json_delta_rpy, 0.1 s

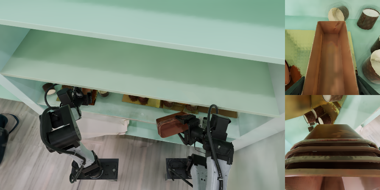R 170 -152 181, 57 59 -58, -62 -15 -77, 73. L 407 336 52, 85 -9 -52, -10 -99 2, 74. Camera -84 20 917, 48 -2 -88, 0 -100 2

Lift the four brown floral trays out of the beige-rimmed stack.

{"right": {"grip": 0.76}, "left": {"position": {"x": 0.0, "y": 0.4, "z": 0.2}, "rotation": {"roll": -0.2, "pitch": 0.1, "yaw": 0.1}, "grip": 0.79}}
